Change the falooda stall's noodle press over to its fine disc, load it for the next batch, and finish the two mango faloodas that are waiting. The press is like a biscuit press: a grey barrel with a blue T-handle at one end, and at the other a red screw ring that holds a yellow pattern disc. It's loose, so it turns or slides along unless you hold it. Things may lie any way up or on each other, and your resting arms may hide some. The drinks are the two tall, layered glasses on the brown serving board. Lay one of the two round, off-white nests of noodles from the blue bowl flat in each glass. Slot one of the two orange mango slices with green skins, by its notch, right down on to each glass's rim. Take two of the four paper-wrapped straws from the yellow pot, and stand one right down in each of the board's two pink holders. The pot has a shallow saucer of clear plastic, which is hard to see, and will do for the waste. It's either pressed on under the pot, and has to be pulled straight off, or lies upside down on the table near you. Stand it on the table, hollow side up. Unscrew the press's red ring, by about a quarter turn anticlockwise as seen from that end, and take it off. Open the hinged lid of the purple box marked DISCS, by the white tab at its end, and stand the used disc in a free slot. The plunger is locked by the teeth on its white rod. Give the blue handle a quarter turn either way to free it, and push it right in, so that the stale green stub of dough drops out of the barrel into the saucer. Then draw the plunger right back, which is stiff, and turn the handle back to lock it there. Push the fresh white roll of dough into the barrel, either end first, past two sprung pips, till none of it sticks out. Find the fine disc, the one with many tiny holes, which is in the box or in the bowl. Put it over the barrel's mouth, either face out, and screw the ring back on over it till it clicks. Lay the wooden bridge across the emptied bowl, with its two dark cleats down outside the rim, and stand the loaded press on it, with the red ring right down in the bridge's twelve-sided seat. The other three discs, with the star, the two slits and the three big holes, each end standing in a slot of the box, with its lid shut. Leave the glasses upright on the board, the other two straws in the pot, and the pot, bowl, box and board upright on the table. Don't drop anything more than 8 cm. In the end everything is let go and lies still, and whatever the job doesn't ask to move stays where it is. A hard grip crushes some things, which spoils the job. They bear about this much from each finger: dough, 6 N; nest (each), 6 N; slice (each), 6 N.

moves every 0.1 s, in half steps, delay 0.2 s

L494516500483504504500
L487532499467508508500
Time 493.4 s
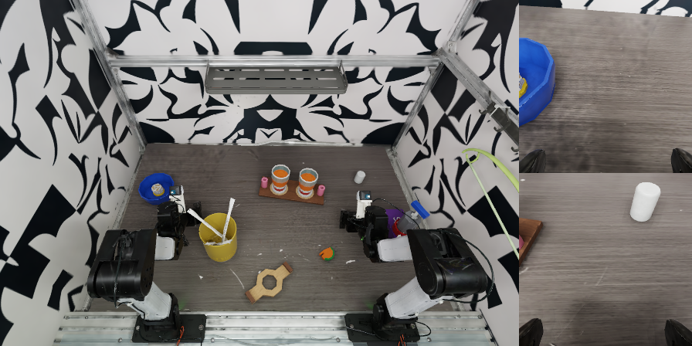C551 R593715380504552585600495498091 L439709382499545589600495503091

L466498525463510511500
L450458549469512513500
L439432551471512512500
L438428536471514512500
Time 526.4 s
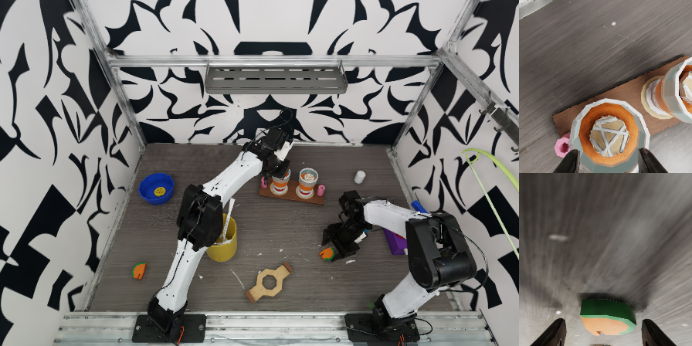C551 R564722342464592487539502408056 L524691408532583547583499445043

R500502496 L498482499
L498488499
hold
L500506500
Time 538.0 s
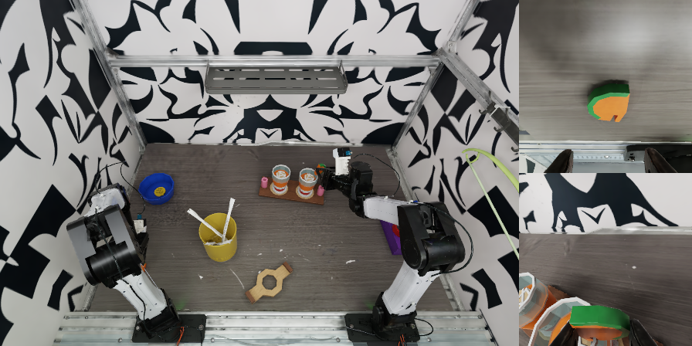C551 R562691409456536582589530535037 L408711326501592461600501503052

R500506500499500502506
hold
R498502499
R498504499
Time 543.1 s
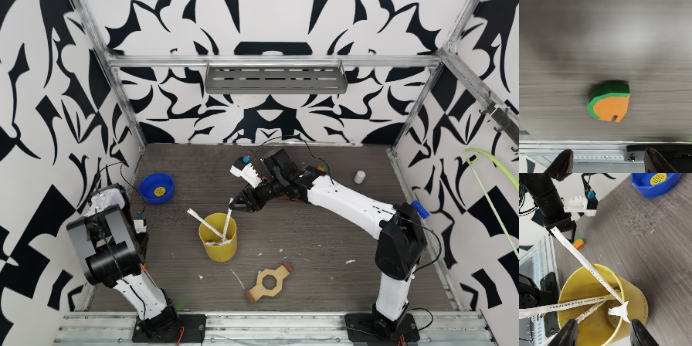C551 R485672356418557497533551579039 L408711326501592461600501503052

R484540507498506495500
R492528510499506497500
R497520512501508498500
R499516513501508498500
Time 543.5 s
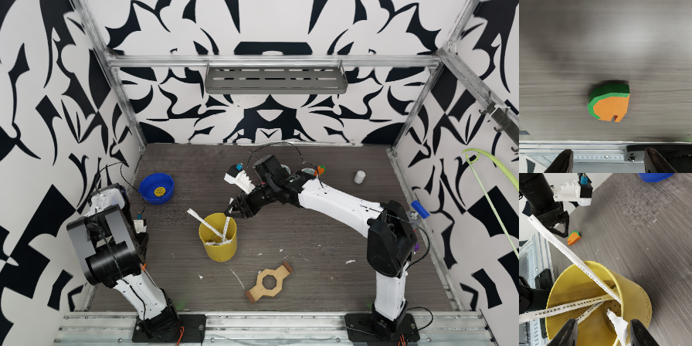C551 R482678355420559495534552578039 L408711326501592461600501503052

R500518511499506497500
R501520509499506497500
R501520507499506497500
R501518507499506497500
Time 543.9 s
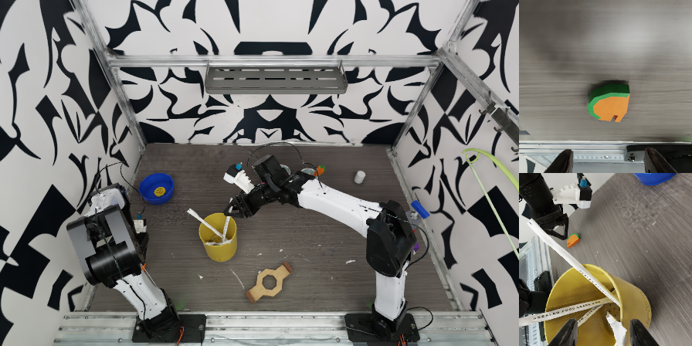C551 R481678356419559496534552578039 L408711326501592461600501503052

R502516505
R501508503
hold
hold
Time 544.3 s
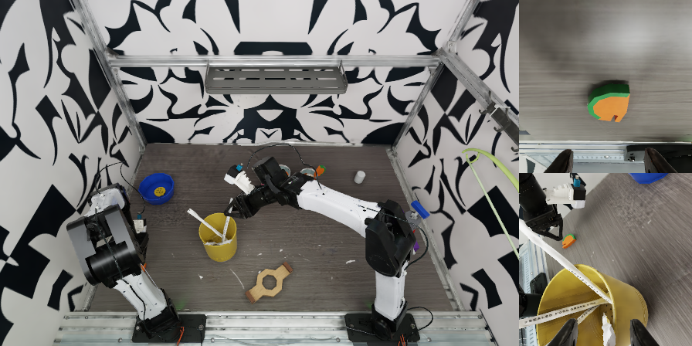C551 R481680357420560498537552577039 L408711326501592461600501503052

hold
hold
R501498498500498500461
R501498498500498500461
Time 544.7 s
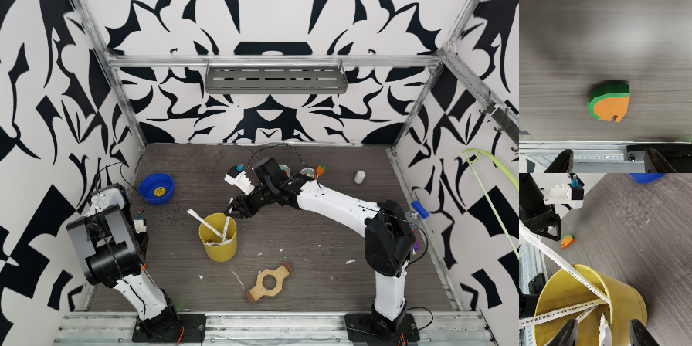C551 R481680357420560498537552577039 L408711326501592461600501503052

R501498498498498499485
hold
hold
hold
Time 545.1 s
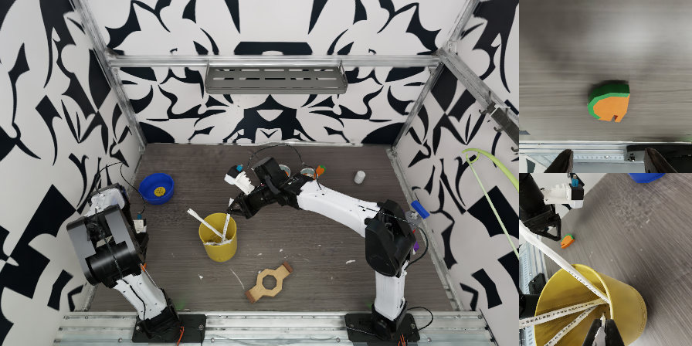C551 R482680357420560498537552577004 L408711326501592461600501503052

hold
hold
hold
hold
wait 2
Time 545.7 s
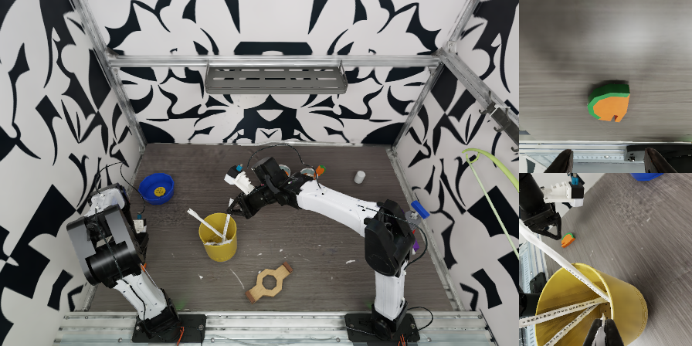C551 R482681356420560497537553576003 L408711326501592461600501503052

hold
hold
R510486502497500497498
R521476502493500491498
R528454505491498490498
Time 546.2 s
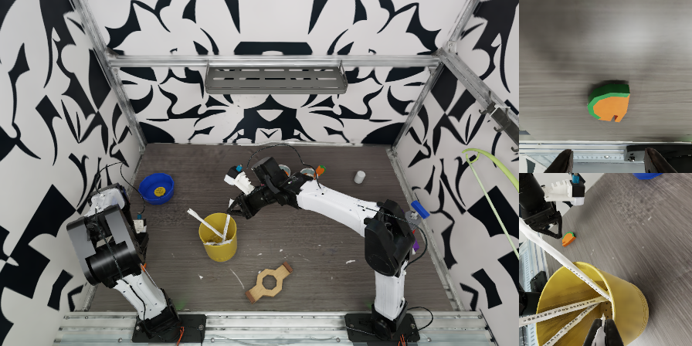C551 R482680356421561497537553577003 L408711326501592461600501503052

R535442510491498490498
R537424526493500495498
R535412536494500498498
R526390549505498509498
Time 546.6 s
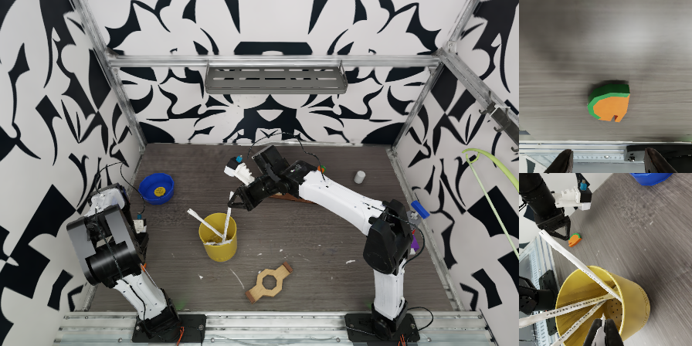C551 R483670358421562495537553577003 L408711326501592461600501503052

R520374558514498519498
R534378565523504522498
R546386573530512521498
R586446576523528503498
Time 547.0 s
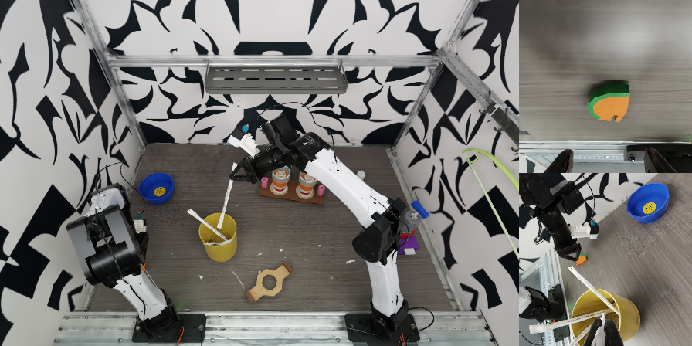C551 R485649369416554501533549581003 L408711326501592461600501503052

R613496578514542486498
R642532570509552473498
R657522561515558469498
R664508547519558469498
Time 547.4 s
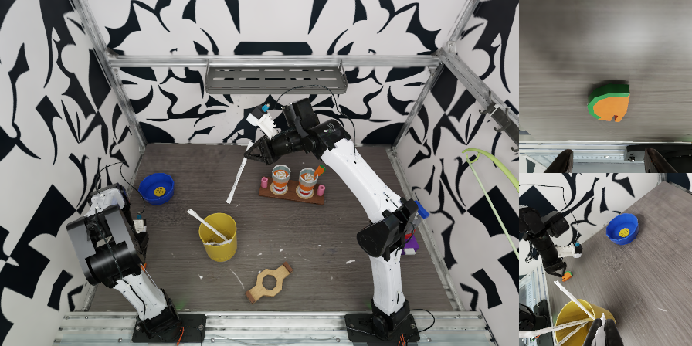C551 R498643380417553516543543579003 L408711326501592461600501503052

R666504539521558470498
R667514530522556468498
R669524525518556466498
R667526518518556466498
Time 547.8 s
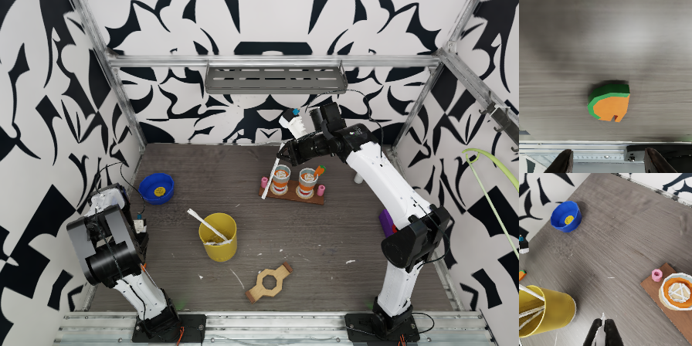C551 R522650386434566537569532565003 L408711326501592461600501503052

R666520515520556467498
R651518531523552470498
R636516548524548473498
R602512569523540479498
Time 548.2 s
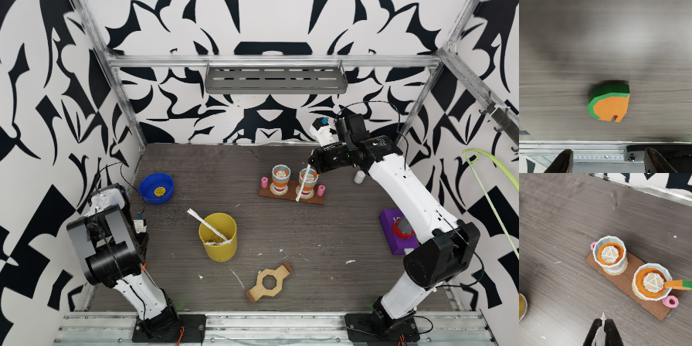C551 R547657388458574553587517546003 L408711326501592461600501503052

R577510576522532483498
R552504568518524488498
R541510558513520490498
R530502538511514494498
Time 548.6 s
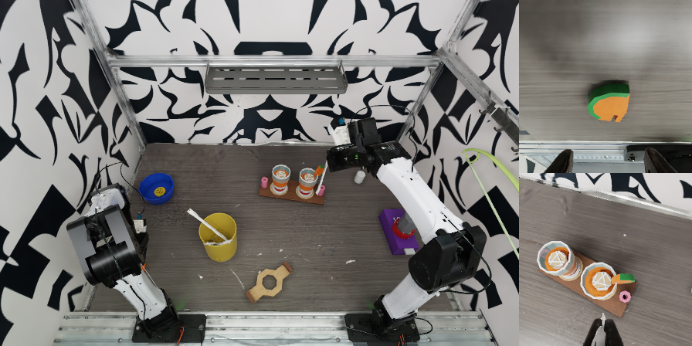C551 R561661395475573563595505531003 L408711326501592461600501503052

R523486524512512496498
R519480518512508498498
R516482513510508497498
R516482513510508497498
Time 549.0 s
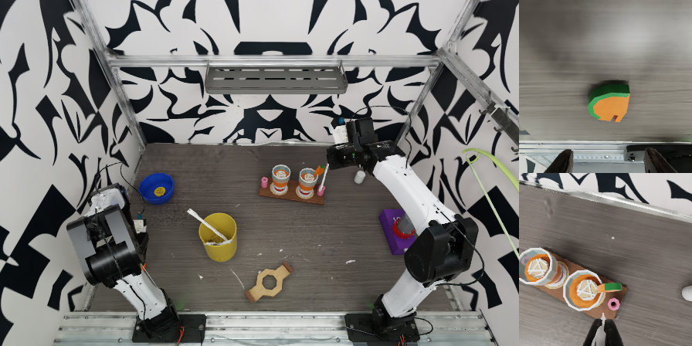C551 R563664400479573565596503528003 L408711326501592461600501503052

R514482512510508497498
R513484510509506499498
R510488506506506500498
R506490502
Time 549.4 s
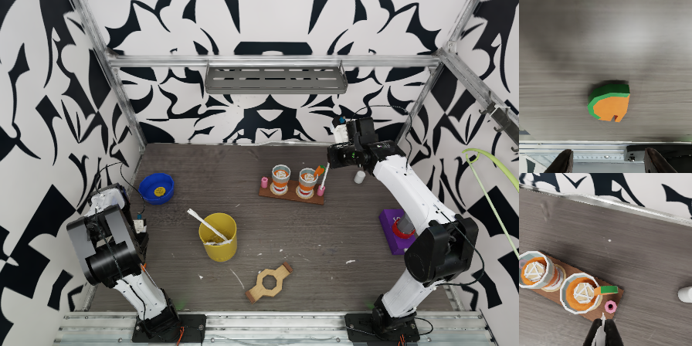C551 R564664401481572567597501526003 L408711326501592461600501503052

R503494499
R500496496
R500496496
R500496496
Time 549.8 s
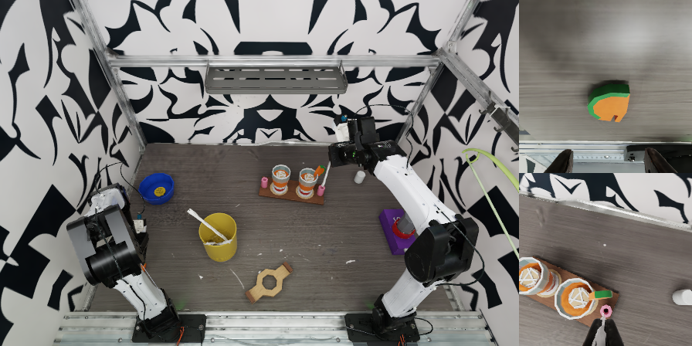C551 R565663402483571568597500524003 L408711326501592461600501503052

R500498496
R500498496
R500500496
hold
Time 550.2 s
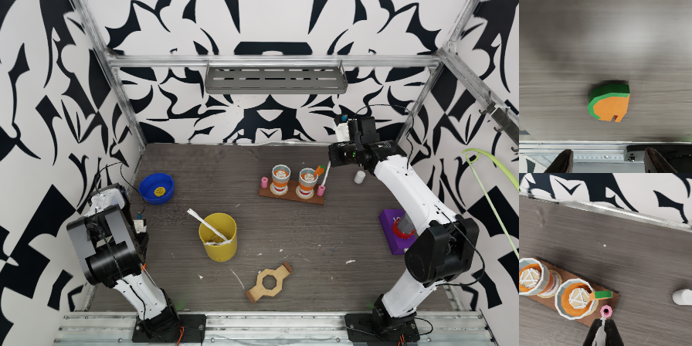C551 R565662402483571569597500524003 L408711326501592461600501503052

R499506497
R498506499
R498506499
R498504499
R498504499
R498504499
R498504499
R498504499
R503512510
R507520520502500501498
R508528518
R507534516500500500498
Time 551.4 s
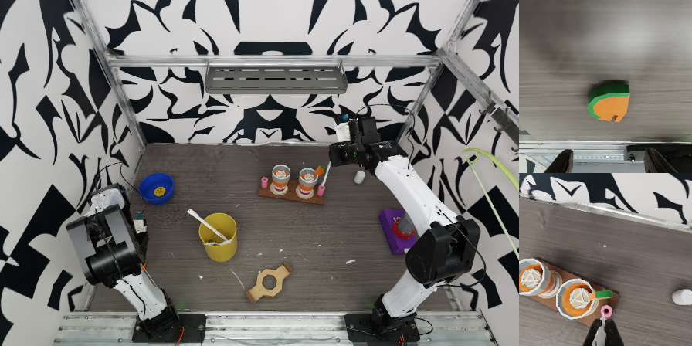C551 R565662402483570569597501524003 L408711326501592461600501503052

R502524512
R499510513
R499504513
R500506511
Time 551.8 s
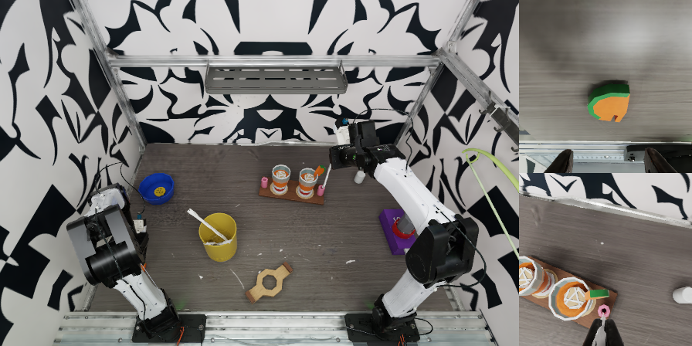C551 R566665402483571569597501523003 L408711326501592461600501503052

R501506509
R501506509
R501508509
R500508506
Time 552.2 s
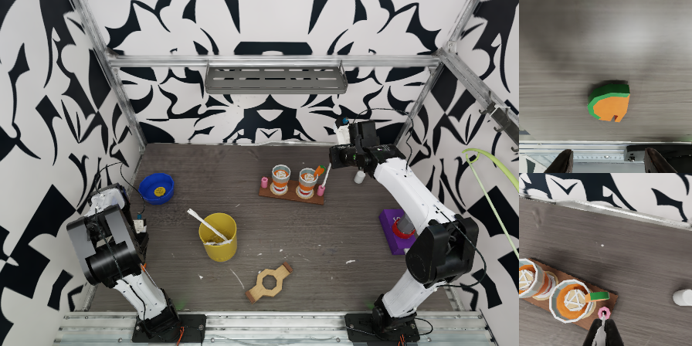C551 R566665403483570570597501523003 L408711326501592461600501503052

R499508504
hold
hold
hold
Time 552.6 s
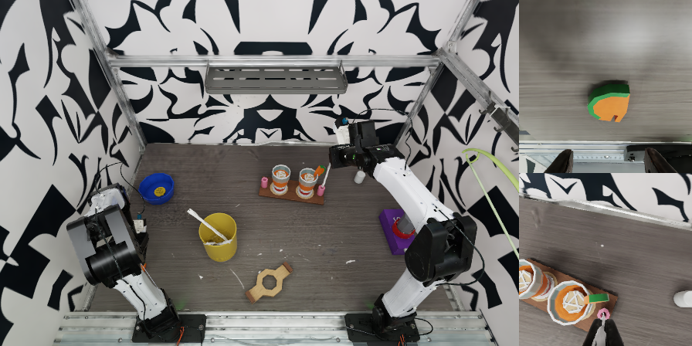C551 R566666404483570569597501523003 L408711326501592461600501503052

hold
R499504502
R499506504
R499512504
R499516502
R500518500
R500516500
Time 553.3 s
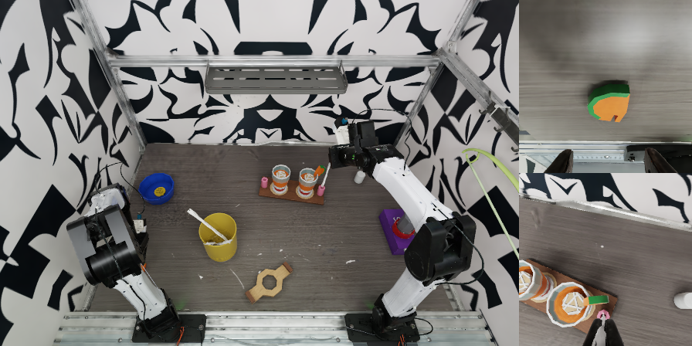C551 R566667404483570569597501523003 L408711326501592461600501503052

R499514502
R499512502
R500512500
R501514498
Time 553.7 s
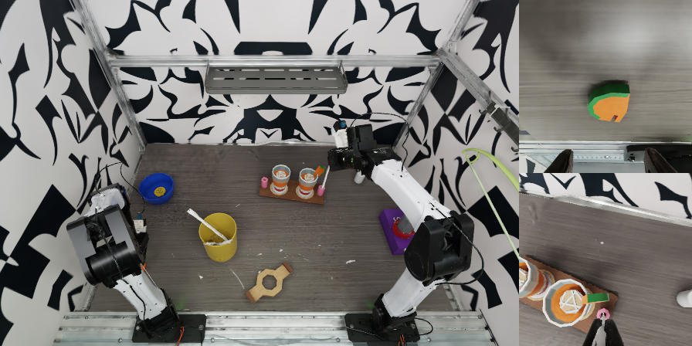C551 R566670404483571569597501523003 L408711326501592461600501503052

R499508497
hold
R501494498
R501492498
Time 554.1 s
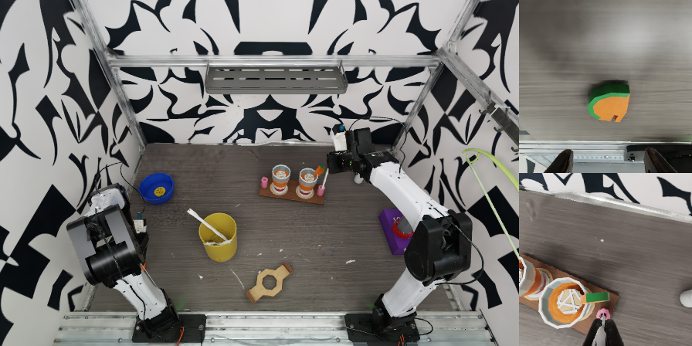C551 R566673404483571569597501524003 L408711326501592461600501503052

R501492498
R501492498
R501492498
R501494498
R501494498
R501494498
R501492498
R501492498
R501492498
R500496500
hold
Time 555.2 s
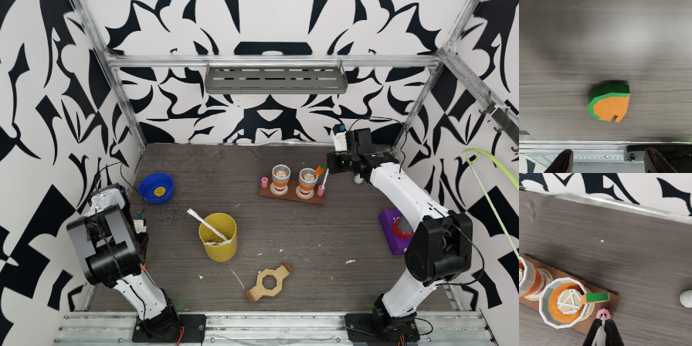C551 R566673404483570569597501524003 L408711326501592461600501503052

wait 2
R499508504 L496522500502498501500
R498514506501500498497 L493544501506498502500
R499524504 L494560498
R498534499498500499497 L498564495502498501500
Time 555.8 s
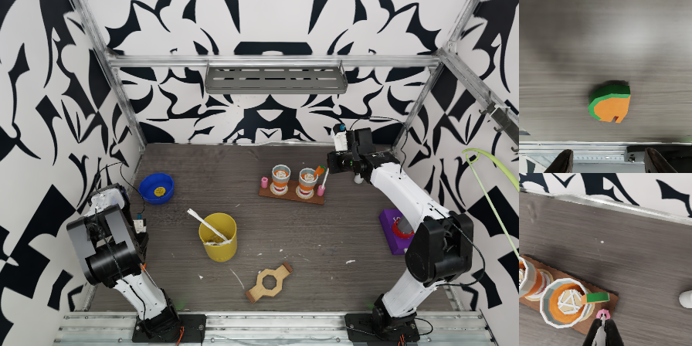C551 R566672404483570569597501524003 L407712326501592462600501504052

R498526499498500499533 L499552497500500500500
R497512501498500499533 L501542498498500499500
R499510497496500499522 L501528498
R499514493494500498500 L501516496
